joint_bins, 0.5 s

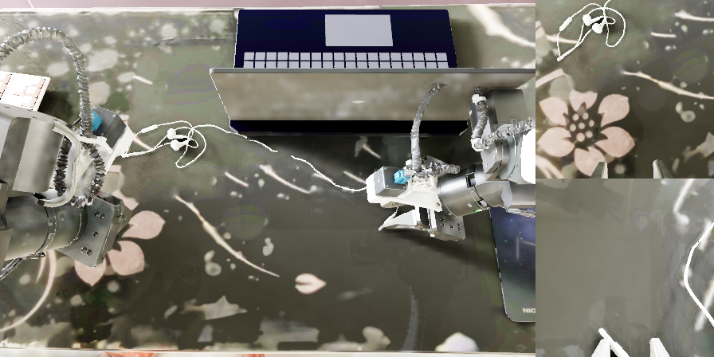R joints 1 101 46 -31 -41 -90, 275 -165 15, 5 66 -75, 100 2 9, 27. L joints -22 55 46 -51 2 3, 222 183 152, 46 -23 -86, -44 -90 0, 31. Camera -13 -15 691, 45 3 -89, 1 -100 -3

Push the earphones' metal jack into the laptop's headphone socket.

128 125 130 123 128 128 72 128 128 128 128 128 128 84
